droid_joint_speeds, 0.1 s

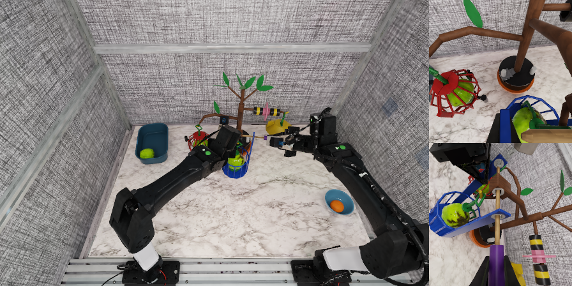R joints 11 80 77 -29 -36 -74, 374 -132 316, 57 70 -43, 68 -10 73, 16. L joints -43 97 88 -30 -28 -21, 402 38 267, 83 -12 -55, -14 -99 0, 4. Camera -123 70 887, 64 0 -77, 0 -100 -1

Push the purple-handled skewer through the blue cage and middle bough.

[0.04, 0.00, 0.01, 0.00, 0.03, 0.03, 1.00, 0.00, 0.00, 0.00, 0.00, 0.00, 0.00, 1.00]
